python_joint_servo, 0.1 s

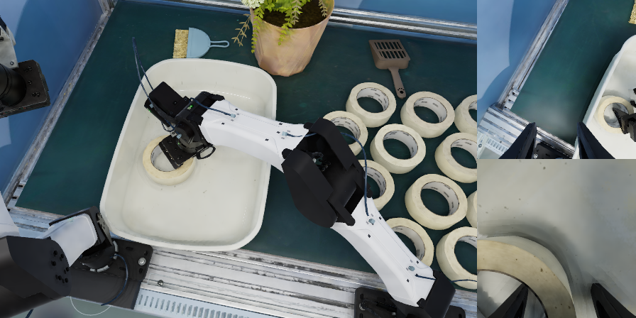R joints 64 146 124 -48 6 14, 272 200 18, 25 27 -93, 75 -66 1, 63. L joints 32 59 73 -75 1 2, 188 421 261, 42 24 -87, 49 -87 0, 42. Camera -117 -1 746, 47 9 -88, 19 -98 0
right.servo_j([1.112, 2.546, 2.166, -0.837, 0.100, 0.245])
right.gripper.move(0.063)
left.servo_j([0.564, 1.023, 1.270, -1.315, 0.025, 0.042])
left.gripper.move(0.042)

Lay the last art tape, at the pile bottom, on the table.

right.servo_j([1.111, 2.504, 2.134, -0.786, 0.101, 0.244])
right.gripper.move(0.064)
